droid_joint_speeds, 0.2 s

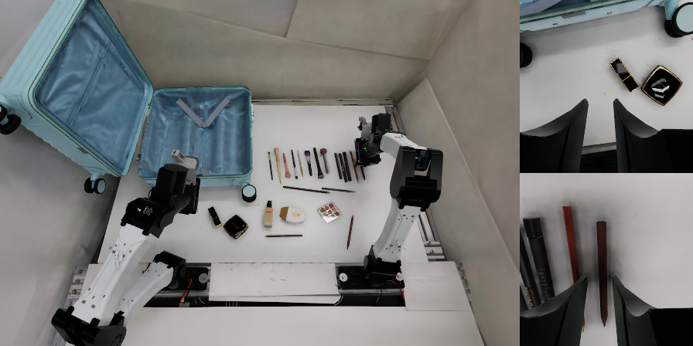R joints -8 118 79 -28 -5 -9, 432 -359 17, 40 3 -92, 4 -100 -1, 28. L joints -22 44 49 -53 -8 -8, 198 248 189, 66 -11 -74, -18 -98 -1, 28. Camera -168 40 965, 51 0 -86, -1 -100 0

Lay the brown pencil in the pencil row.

[0.13, -0.32, -0.01, -0.35, 0.04, 0.11, 0.70, 0.00, 0.00, 0.00, 0.00, 0.00, 0.00, 0.70]
